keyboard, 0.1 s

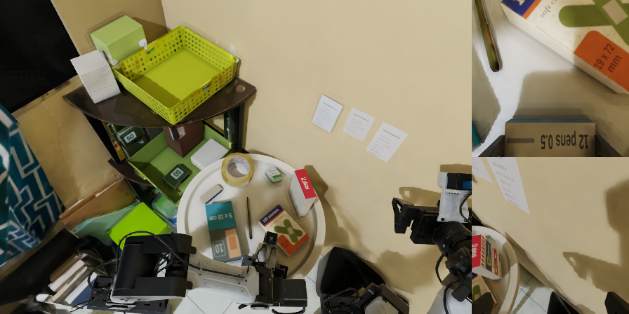R 397 566 244, 4 55 83, 100 0 -5, 95. L 92 858 182, 14 84 53, 97 0 -26, 74. Camera 960, 1 84 53, 100 -1 0

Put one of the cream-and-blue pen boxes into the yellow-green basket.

L> a1 r9 x7
